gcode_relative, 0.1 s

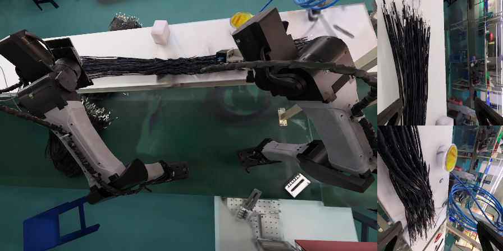R 277 -194 568, 75 -33 -57, 57 -13 81, 93. L 398 356 582, 82 25 -51, 55 -14 82, 93. Camera 4 12 942, 27 8 -96, -19 -97 -14

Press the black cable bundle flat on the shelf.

T1 G91 G1 X-2.1 Y-0.3 Z1.2 A0.0 B-0.9 C-0.1 S93.2
T2 G91 G1 X-1.8 Y0.1 Z3.4 A-0.2 B-1.0 C-0.1 S93.2
